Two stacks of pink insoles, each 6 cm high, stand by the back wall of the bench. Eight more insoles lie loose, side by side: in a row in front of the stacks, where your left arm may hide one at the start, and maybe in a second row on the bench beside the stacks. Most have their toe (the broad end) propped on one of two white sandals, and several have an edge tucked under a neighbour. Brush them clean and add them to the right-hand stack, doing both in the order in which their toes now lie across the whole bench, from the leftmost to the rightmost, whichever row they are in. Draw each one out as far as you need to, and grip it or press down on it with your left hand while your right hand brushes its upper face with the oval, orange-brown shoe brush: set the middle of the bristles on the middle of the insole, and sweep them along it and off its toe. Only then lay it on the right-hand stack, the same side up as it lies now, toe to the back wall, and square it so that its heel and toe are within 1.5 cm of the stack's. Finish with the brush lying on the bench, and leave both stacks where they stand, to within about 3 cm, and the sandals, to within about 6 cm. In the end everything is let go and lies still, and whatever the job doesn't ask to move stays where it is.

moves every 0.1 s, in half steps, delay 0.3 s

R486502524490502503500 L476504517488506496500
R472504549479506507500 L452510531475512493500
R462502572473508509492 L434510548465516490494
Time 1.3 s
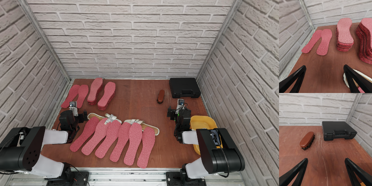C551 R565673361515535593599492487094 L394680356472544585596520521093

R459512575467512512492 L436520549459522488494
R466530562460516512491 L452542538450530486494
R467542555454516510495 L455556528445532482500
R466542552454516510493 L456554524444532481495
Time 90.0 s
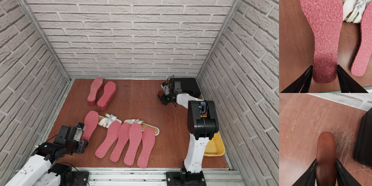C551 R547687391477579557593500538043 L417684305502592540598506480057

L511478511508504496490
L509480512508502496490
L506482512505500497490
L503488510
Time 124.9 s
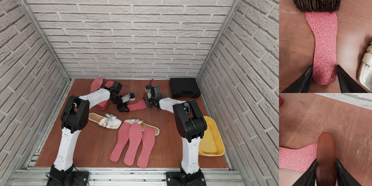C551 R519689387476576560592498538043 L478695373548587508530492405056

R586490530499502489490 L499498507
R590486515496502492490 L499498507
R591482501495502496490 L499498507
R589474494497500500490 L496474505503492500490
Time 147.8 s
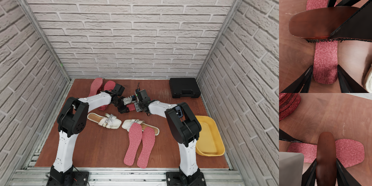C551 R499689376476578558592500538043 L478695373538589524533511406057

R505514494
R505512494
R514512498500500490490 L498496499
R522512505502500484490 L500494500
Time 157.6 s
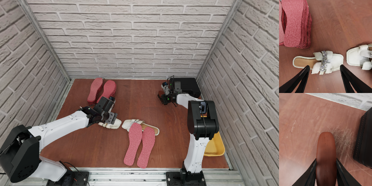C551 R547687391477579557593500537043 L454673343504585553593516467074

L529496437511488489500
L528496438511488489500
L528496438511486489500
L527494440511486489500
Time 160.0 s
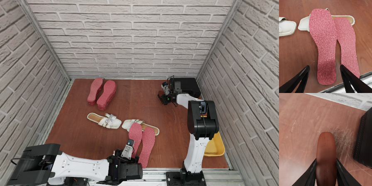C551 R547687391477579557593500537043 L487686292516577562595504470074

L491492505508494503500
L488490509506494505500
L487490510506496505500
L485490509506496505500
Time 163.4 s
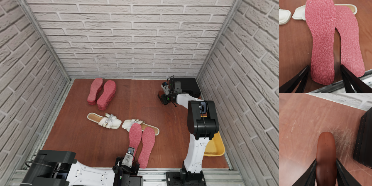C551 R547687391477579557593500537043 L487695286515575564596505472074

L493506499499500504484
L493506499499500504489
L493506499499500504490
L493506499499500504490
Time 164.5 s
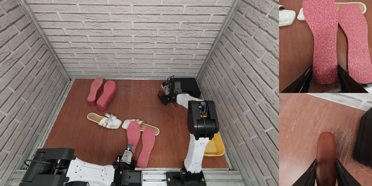C551 R547687391477579557593500537043 L484692290508579561596509475057

L514406514485506496490
L512428507491506495490
L513446500495506493490
L512464494498506493490
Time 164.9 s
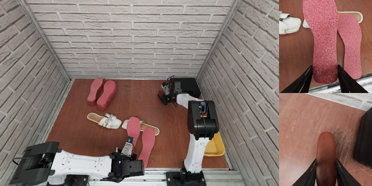C551 R547687391477579557593500537043 L485682293507583555596509475057

L517466495497506490490
L522464497500504487490
L524464499501504486490
L523466500501502486490
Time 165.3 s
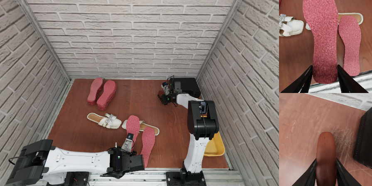C551 R547687391477579557593500537043 L483680293504585553596511474057

L517474501501502488490
L511486499501502493490
L507498498
L506500499
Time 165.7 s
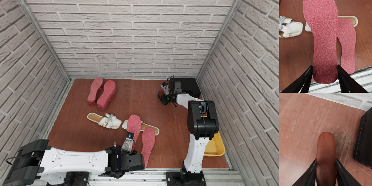C551 R547687391477579557593500537043 L486675293509584553596506473057

L504500498
hold
hold
hold
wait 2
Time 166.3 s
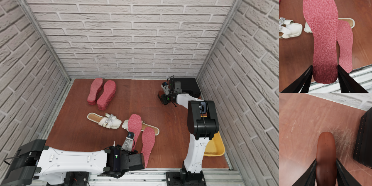C551 R547687391477579557593500537043 L486675293510584553596506472057

hold
L495500529500502503490
L491500557500506503490
L485498580500510503490
L483498586502514504490
L485502580501518506490
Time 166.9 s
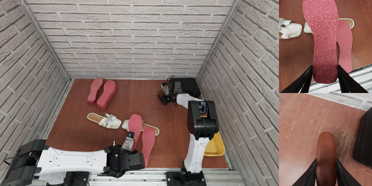C551 R547687391477579557593500537043 L486675296510584552596506472057

L491504577501522506490
L492506578501522506490
L494506579501522506490
L497508579501524506490
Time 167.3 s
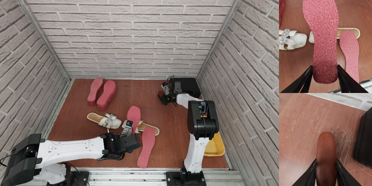C551 R547687391477579557593500537043 L483674311511584553595506469057

L501508580499528504490
L507508582500538503490
L512508585499548502490
L514506585497556500490
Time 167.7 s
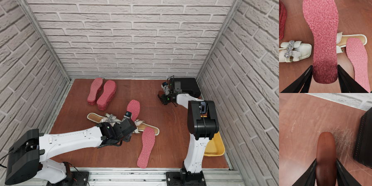C551 R547687391477579557593500537043 L479674324513585552592509463057

L519506586498560499490
L521506583498564499490
L521508580498566499490
L521508580498566499490
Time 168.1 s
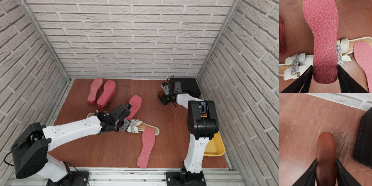C551 R547687391477579557593500537043 L477674337519586547585509449057

L518510578497564498490
L513516571496566499490
L511522564493566499490
L506532553492566501490
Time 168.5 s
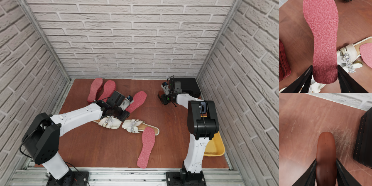C551 R547687391477579557593500537043 L477673355532586540567509427057

L507540543489566501490
L505558529488556503490
L504572524486544504490
L503592505485528506490
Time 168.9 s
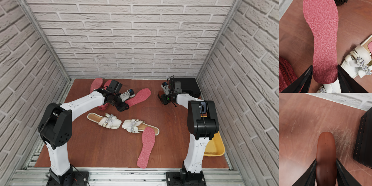C551 R547687391477579557593500537043 L477674369540586530545510411057

L504602498485518506490
L505590491488510503490
L505574494491508498490
R480482500 L505554497495504496490
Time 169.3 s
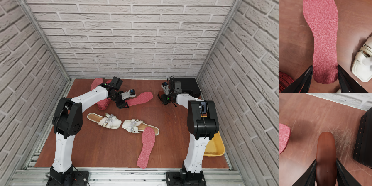C551 R547687391477579557593500537043 L477684374540589520530508405057

R460464499 L505550497497504495490
R442456495 L505546494495504496490
R427448496 L505542494492504497490
R424458493 L503538492492502497490
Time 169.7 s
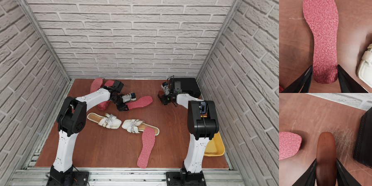C551 R546687390477579556593500537043 L477690374539590519529508404057

R427474489 L505534491492502497490
R431488484500506500490 L503532492492502497490
R432496480500508500490 L503532490492502497490
R432500477500508500490 L503530490492502497490
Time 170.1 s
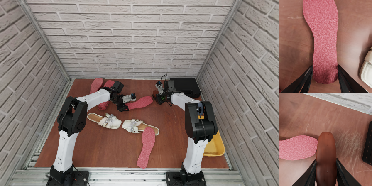C551 R533681387475579556592500540043 L478691374540590519528508404057

R431502474501508498490 L502520491494502498490
R430500478503508500490 L501508496
R431496481504508501490
R431498484506510499490
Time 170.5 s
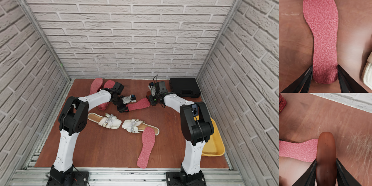C551 R522682383475580555591500541043 L478695373540590517528506404057

R437502486506510499490
R458504492506510499490
R470516496504510501490
R477524500503510500490
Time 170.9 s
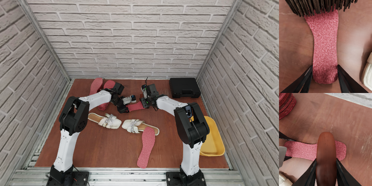C551 R509682378475580555591500541043 L478695373541590516527505404057

R478532498501508498490
R475538496501506498490
R484540498500506497490
R491546498498506496490
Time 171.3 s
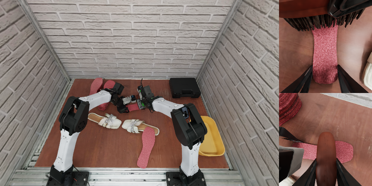C551 R503682377475579557592500540043 L478695373541590516527505404057

R491546498
R490546500
R490542500
R494544501
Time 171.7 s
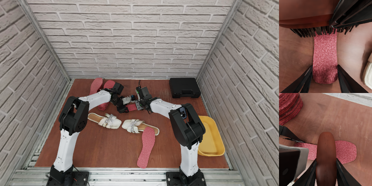C551 R501683376476578557592500539043 L478695373541590516528505404057

R499544502
R499546502
R502542501
R502536501
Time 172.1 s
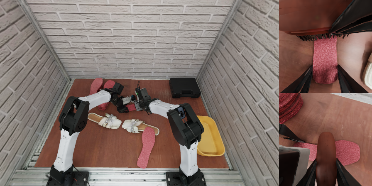C551 R500685375475578557592500539043 L478695373541590516528505404057

R499532502
R500530503
R502532501
R500528500
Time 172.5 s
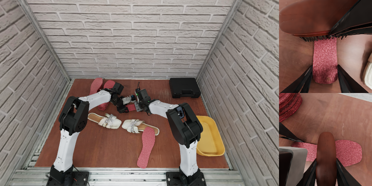C551 R500687375475578557592500539043 L478695373541590516528505404057

R501516498
R502518497
R504518495
R503516492
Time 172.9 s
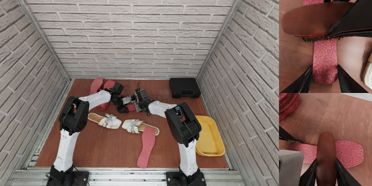C551 R499688376476578559593500538043 L478695373541590516527505404057

R503516492
R505516494
R503516492
R503516492
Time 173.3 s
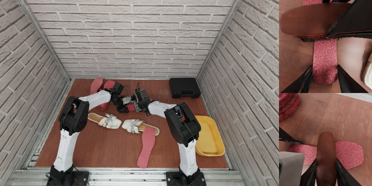C551 R499689377477577559593499537043 L478695373541590516527505404057

R515516497499500492490
R524516501501500486490
R541516509501500486490
R557516515500500487490
R569516519497500488490
R584518526496502489490
R596518527496504489490
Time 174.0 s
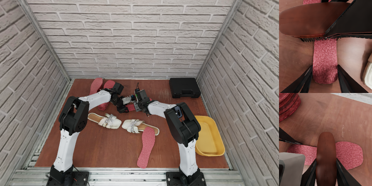C551 R499688377477576560592498539043 L478695373541590516528505404057

R593518525496502489490 L499498494
R582516519495498491490 L499498494
R572516516495496491490 L499498494
R570514514493496492490 L500498497
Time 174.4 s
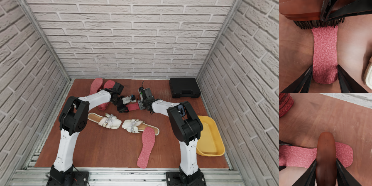C551 R509689383479576562593496536043 L478695373541590517528506404057

R572514516493496492490
R575514518493498492490
R576514519493498492490 L501498496
R578510521492498491490 L501498496
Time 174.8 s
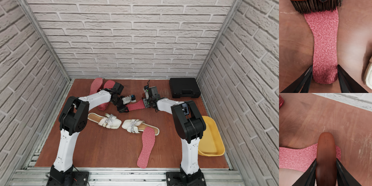C551 R517689386479576562593496537043 L478695373541590517528506404057

R578508521492498491490
R578502521492498491490
R578496518493496492490
R579492503492496497490
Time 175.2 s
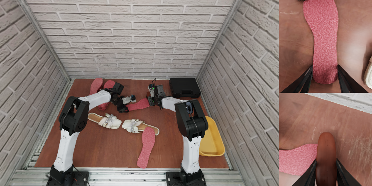C551 R526689391479576562593496537043 L478695373541590517528506404057

R581488490492496501490
R578478485492496507490 L496472502501492498490
R574474477491494508490 L493446505502486497490
R551472477492494507490 L491420508504480495490
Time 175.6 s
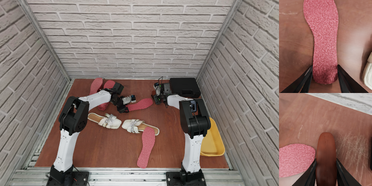C551 R536690393481577561593495536043 L478695373541590516527505404057

R529472477493494502490 L492402517508476493490
R508472481496494502490 L491400518511474493490
R502472481497494500490 L488402521509472495490
R502472481496494502490 L479406524509470495490
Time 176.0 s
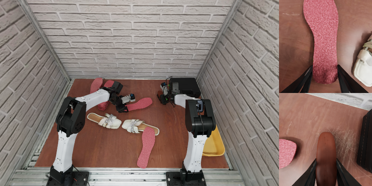C551 R547690393479578559594499535043 L477689370541590515531502405057

R501472483496494502490 L469410526509468495490
R498474486 L460420532515458497490
R501476496 L450428537520450500490
R502478504506500502490 L442448535523444503490
